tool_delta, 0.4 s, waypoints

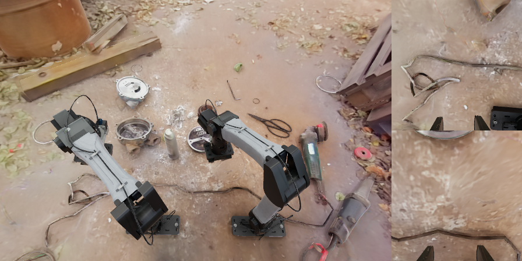R 95 785 378, 2 100 -3, 98 -2 21, 42. L -317 675 321, -15 97 18, 99 15 -1, 30. Camera 908, 1 84 55, 100 -1 0

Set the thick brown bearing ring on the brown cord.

R575522494504507529501 L497497490505501498499
